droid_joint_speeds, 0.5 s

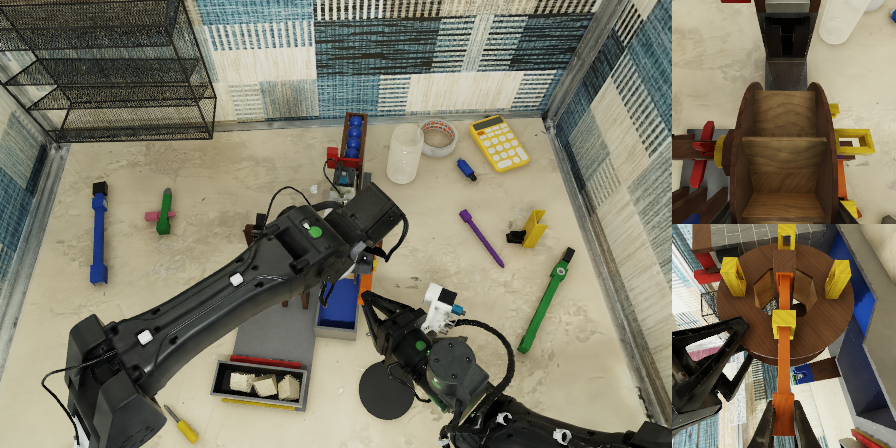R joints 40 70 6 56 6 100, 265 -104 135, 81 56 -16, -22 4 -97, 13. L joints -54 122 117 -60 -22 -39, 353 -65 165, 52 -8 -85, -17 -99 -1, 58. Camera 19 -46 827, 49 -2 -87, -5 -100 -1

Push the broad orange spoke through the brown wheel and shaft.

[-0.05, -0.04, 0.00, -0.03, -0.09, 0.00, 1.00, 0.01, 0.00, 0.00, 0.01, 0.01, 0.01, 0.82]
